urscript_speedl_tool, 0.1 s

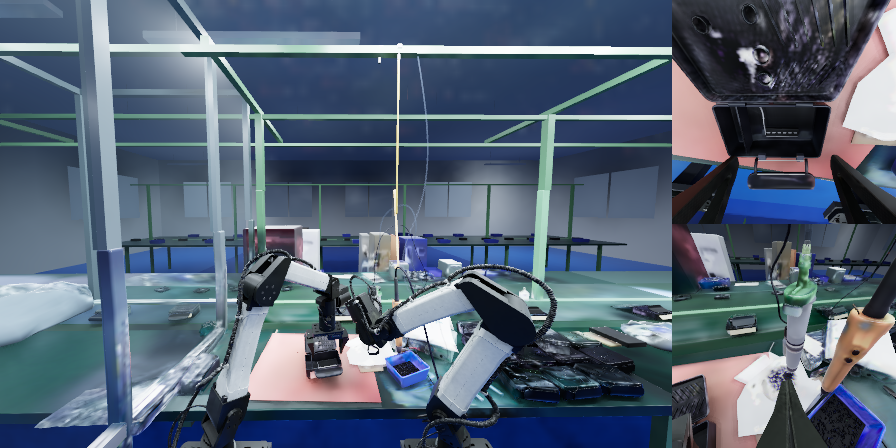R 133 381 706, 24 28 93, 97 -3 -24, 0. L -32 484 680, -1 100 1, 98 1 21, 93. Camera 562, 0 6 100, 100 0 0

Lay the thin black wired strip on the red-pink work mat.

speedl(in_tool([-0.008, -0.007, -0.005, 0.05, 0.00, -0.01]), a=5) # right
rq_move(255) # right
speedl(in_tool([0.000, 0.000, 0.000, 0.00, 0.00, 0.00]), a=5) # left
rq_move(1) # left
